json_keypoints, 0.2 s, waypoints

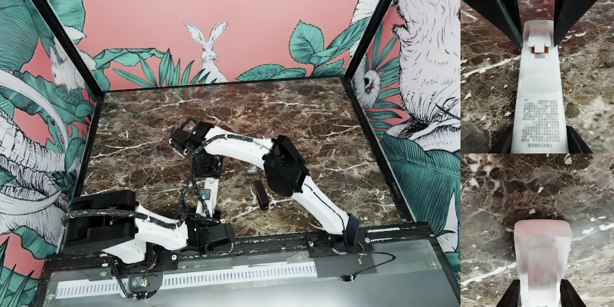R 255 90 40, 1 -5 -100, -15 -99 4, 37. L 151 103 13, 79 -13 -59, -16 -99 -1, 48. Camera -155 38 853, 52 -3 -85, -8 -100 -2
{"right": {"points": [253.9, 95.3, 159.5, 259.4, 117.9, 38.4, 250.8, 61.6, 40.9]}, "left": {"points": [55.3, 118.2, 84.3, 145.1, 69.2, 12.8, 156.2, 136.7, 13.2]}}

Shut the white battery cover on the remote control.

{"right": {"points": [249.5, 91.9, 180.8, 259.2, 117.8, 60.6, 250.0, 60.7, 61.4]}, "left": {"points": [57.5, 119.5, 85.3, 150.5, 92.5, 13.4, 154.4, 116.8, 13.6]}}
